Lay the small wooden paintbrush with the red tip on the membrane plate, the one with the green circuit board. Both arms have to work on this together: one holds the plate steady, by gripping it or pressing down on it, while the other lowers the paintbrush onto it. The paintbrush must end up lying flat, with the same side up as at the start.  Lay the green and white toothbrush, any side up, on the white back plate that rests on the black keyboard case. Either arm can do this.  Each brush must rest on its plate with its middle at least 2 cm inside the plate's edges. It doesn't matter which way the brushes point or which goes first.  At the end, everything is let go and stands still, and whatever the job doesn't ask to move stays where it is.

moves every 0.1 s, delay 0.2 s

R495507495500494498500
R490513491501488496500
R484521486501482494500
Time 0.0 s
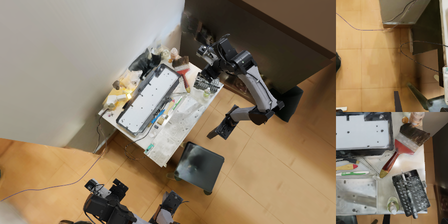C575 R542742366463589527561502579092 L434742229464588530564500577092

R480523485503478493500
R478522486504476493500
R477522487505475494500
R477523488505475493460
R477525488504475493460
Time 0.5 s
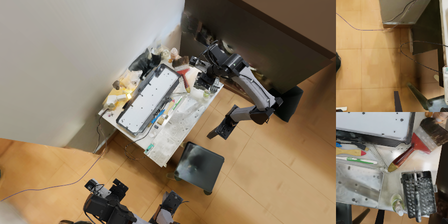C575 R536752358466593516538499592092 L434742229464588530564500577092

R477525489504475493460
R478525488504475493464
R478525487504475493473
R478525487504475493491
R478526487504475493500
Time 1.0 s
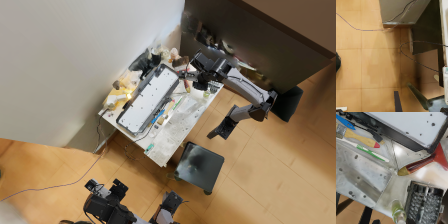C575 R529761352471595508510495599022 L434742229464588530564500577092

R479526487504475493500
R479527486504475493500
R479527486504475492500
R479527485504474492500
R480527485503474492500
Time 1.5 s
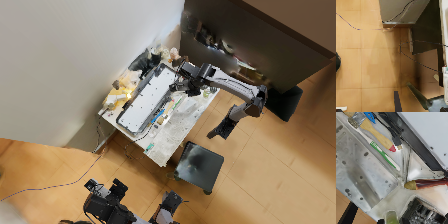C575 R521771346478598502478494597017 L434742229464588530564500577092

R481527485503474492500
R481526485503475492500
R480526485503474492500
R480524485503474493500
R478523486503474494500
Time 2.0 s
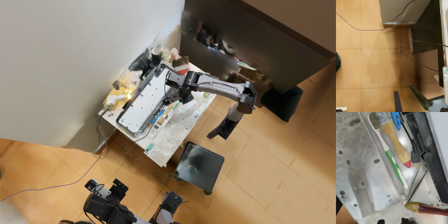C575 R514782339490599498448497586017 L434742229464588530564500577092

R477522486503474494500
R479526489503478495500
R484528492503482496500
R489526495502486497500
R492523496502489498500
